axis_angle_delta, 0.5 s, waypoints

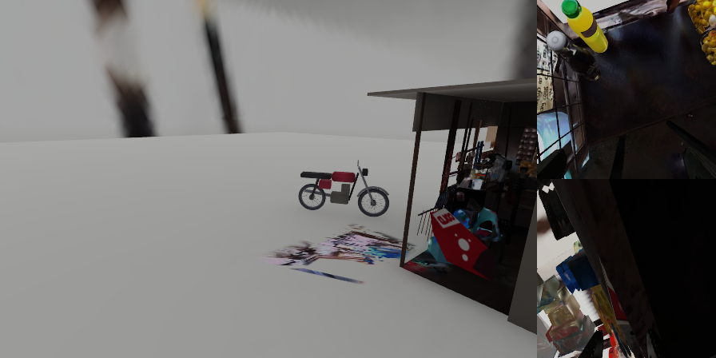R 341 -554 -15, 95 26 -15, -22 27 -94, 35. L 274 171 300, 46 1 -89, -3 -100 -2, 92. Camera -2435 4673 1053, 92 -32 -22, -33 -95 0

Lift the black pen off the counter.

right position: 0.7 4.9 6.2; rotation: -0.23 0.97 -0.02 30.0; gripper: 3.6
left position: 0.0 0.0 0.0
